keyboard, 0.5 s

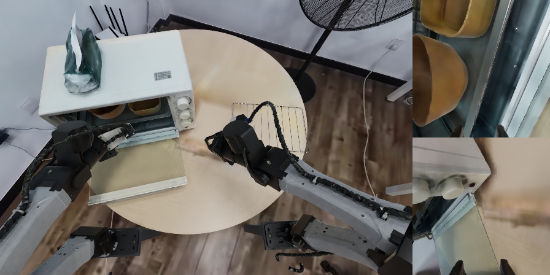R 24 574 236, -54 67 50, 65 72 -25, 32. L -309 574 269, -3 64 77, 40 71 -58, 28. Camera 722, 1 91 40, 100 -1 0

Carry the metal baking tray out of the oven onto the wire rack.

R> a48 f18 s4 e2 j6 x1 L> d5 f20 w15 i1 e5 j5 x1
